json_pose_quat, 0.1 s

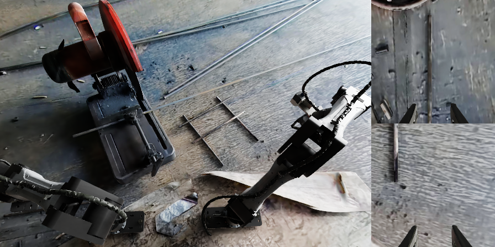R 308 -491 128, 36 24 -90, 53 -85 -2, 38. L 69 471 106, -4 43 -90, 99 13 1, 38. Camera -101 -32 842, 52 -3 -86, -5 -100 0
{"right": {"position": [0.308, -0.491, 0.128], "rotation": [0.070, -0.939, -0.265, -0.209], "gripper": 0.038}, "left": {"position": [0.069, 0.471, 0.106], "rotation": [0.162, -0.643, -0.733, -0.150], "gripper": 0.038}}

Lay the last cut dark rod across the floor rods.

{"right": {"rotation": [0.071, -0.938, -0.265, -0.210]}, "left": {"position": [0.067, 0.468, 0.102], "rotation": [0.159, -0.646, -0.733, -0.144]}}
